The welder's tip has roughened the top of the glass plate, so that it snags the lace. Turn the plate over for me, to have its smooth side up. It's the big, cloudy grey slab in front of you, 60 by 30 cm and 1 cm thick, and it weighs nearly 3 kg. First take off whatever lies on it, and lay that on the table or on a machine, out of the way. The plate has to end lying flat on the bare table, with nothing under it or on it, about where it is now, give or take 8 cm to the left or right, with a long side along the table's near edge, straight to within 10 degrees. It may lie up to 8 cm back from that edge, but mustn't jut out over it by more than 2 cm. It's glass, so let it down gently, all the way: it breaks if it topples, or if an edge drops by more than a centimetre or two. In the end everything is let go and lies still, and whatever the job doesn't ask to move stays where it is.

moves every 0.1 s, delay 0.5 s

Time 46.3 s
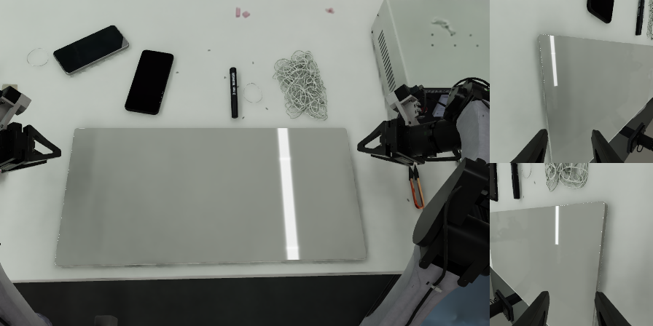C564 R576692351440577522580560506044 L422693346561576523578438496045

R504496492499499493500 L494491498501497509500
R503497494500498494500 L495491500503498507500
R502496495501498495500 L496490501504499507500
R502495496501498495500 L497490501504499506500
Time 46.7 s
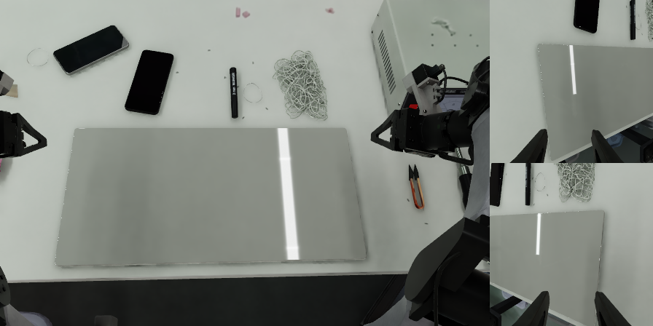C564 R575672345457584533590543508044 L423674341544584533589456494045

R502495496502497495500 L497490501504499506500
R501495497502497496500 L497490502504499505500
R501496498502497497500 L497494503503499504500
R500498499501497498500 L497499504502500502500
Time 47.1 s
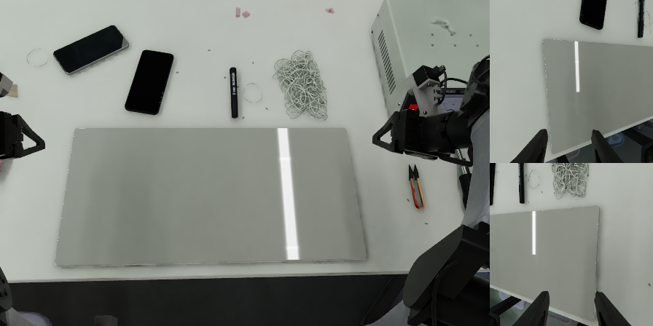C564 R576671344461586532592540505044 L422674340540586531591458497045

L497501504
L498501504
L499501503
L499501502
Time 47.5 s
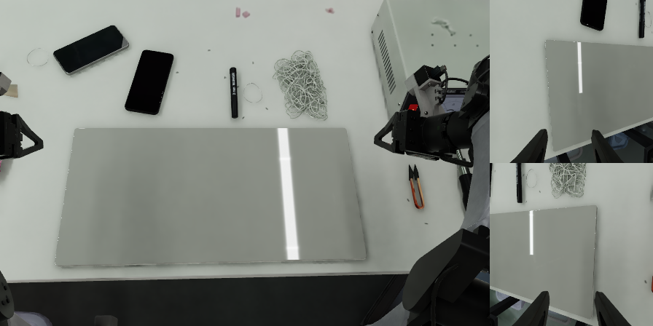C564 R576670343463587533593538505044 L422671339537587533592462497045

L500501501
L500501501
hold
hold
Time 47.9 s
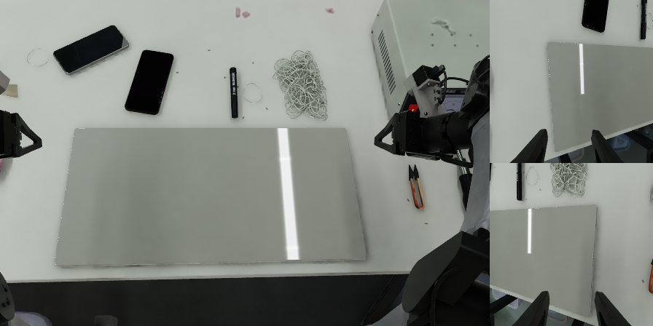C564 R576670343464587532593536507044 L422671340536587534593463497045

hold
hold
hold
hold
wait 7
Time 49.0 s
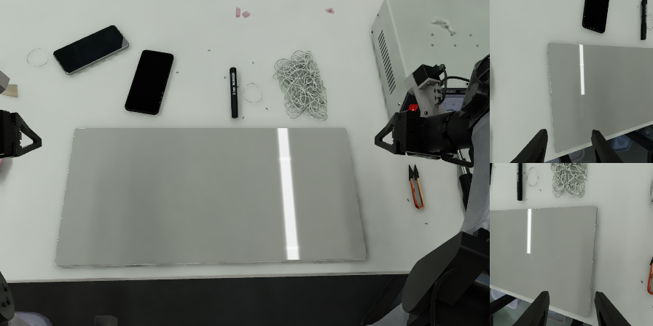C564 R576670343464587533593536508044 L422671340536587534593463497045

done
